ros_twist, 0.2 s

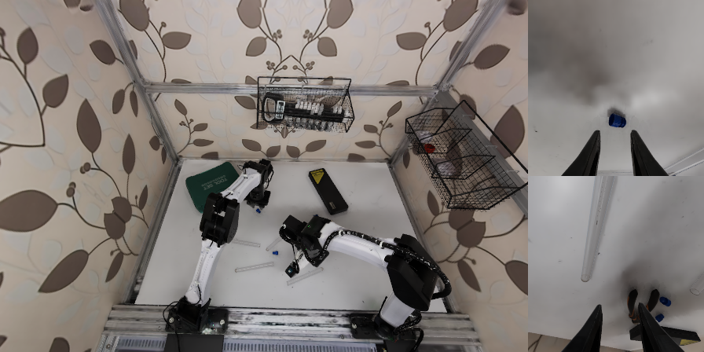R 213 -87 72, 14 -15 -98, 73 68 0, 36. L 434 120 41, 0 0 -100, -23 -97 0, 31. Camera -98 69 918, 63 3 -78, 2 -100 -1

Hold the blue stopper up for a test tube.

right_twist: {linear: {x: 0.000, y: 0.000, z: 0.000}, angular: {x: 0.00, y: 0.00, z: 0.00}}
right_gripper: {position: 0.036}
left_twist: {linear: {x: 0.002, y: 0.000, z: 0.000}, angular: {x: 0.00, y: 0.01, z: -2.06}}
left_gripper: {position: 0.032}
